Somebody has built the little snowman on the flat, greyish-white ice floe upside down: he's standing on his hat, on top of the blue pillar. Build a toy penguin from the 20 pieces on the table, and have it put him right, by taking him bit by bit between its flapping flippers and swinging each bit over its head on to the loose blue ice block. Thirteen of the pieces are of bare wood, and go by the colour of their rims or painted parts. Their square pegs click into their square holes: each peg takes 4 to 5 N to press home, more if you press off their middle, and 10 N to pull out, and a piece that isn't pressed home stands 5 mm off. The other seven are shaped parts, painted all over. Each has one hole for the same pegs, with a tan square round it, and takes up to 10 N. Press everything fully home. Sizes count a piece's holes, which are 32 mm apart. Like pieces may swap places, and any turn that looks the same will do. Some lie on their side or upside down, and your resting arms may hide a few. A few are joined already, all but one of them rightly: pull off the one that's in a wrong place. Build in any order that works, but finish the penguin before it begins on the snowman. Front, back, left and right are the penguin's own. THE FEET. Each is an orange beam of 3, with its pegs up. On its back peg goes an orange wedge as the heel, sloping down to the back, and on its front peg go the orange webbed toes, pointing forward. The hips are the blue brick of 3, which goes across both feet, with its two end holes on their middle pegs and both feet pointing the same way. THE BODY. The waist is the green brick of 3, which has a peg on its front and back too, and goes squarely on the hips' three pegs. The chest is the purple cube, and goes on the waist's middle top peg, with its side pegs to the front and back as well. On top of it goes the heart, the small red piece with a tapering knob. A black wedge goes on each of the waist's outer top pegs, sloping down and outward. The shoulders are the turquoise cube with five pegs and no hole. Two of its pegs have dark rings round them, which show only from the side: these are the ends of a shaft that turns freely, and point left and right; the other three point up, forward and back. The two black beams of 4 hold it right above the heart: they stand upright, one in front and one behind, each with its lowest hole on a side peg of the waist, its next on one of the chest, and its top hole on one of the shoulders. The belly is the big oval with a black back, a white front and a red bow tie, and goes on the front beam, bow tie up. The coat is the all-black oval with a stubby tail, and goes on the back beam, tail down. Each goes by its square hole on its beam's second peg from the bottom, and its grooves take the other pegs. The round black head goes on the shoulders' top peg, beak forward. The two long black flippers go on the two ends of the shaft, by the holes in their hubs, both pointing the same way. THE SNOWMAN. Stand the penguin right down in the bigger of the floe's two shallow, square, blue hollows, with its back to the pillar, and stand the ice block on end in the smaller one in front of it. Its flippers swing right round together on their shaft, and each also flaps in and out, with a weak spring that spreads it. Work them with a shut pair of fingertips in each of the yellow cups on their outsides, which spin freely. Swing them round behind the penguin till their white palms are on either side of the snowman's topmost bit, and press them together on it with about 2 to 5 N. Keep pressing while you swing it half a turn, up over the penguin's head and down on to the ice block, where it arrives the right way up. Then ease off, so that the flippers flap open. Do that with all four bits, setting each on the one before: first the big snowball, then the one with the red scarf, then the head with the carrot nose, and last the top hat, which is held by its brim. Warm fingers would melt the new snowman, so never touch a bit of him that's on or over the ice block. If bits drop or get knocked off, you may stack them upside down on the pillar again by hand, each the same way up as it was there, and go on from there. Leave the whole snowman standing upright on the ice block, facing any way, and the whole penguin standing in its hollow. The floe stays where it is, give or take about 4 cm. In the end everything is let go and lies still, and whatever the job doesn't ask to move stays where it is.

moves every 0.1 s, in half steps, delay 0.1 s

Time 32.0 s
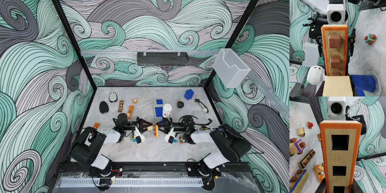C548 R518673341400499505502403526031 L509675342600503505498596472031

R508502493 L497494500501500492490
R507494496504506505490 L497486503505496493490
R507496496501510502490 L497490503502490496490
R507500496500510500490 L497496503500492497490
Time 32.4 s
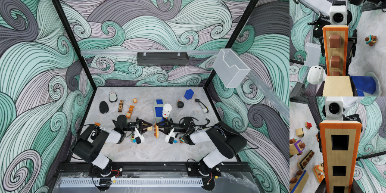C548 R518674341400497506504404526031 L509675341600500505501596472031

R506496495501506502490 L497492505500492497490
R506498498500506497490 L500490506501494502490
R506500495499506490490 L500490503502494506490
R506500495501504492490 L500492503501496507490
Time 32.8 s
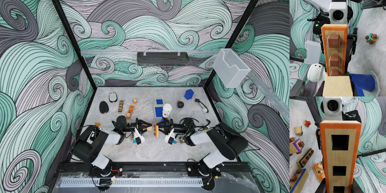C548 R519673341400497509505404526031 L508675341600501508502596472031

R506504495499502493490 L501500504500496506490
R503516500498498494490 L502504509498500501490
R503514500499494498490 L504502510499504498490
R503510500502494499490 L504498510
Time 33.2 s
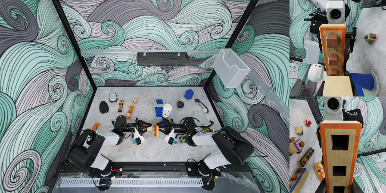C548 R519673340400499510503404527031 L508675340600503509500596471031

R502502499503494500490 L502492509
R503492497504496502490 L502486506505504496490
R503492497505496503490 L504486507505504496490
R503492497504496502490 L502486509505502496490
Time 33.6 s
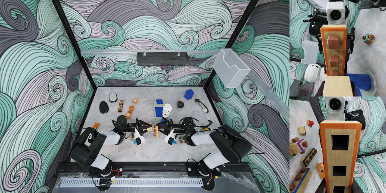C548 R519674340400500509502404528031 L508676340600504507499595470031

R503494497504496502490 L502486509
R503494497 L502488509
R503494497 L502488509
R503494497 L502488509
R504494499 L502488509
R504494499 L502488509
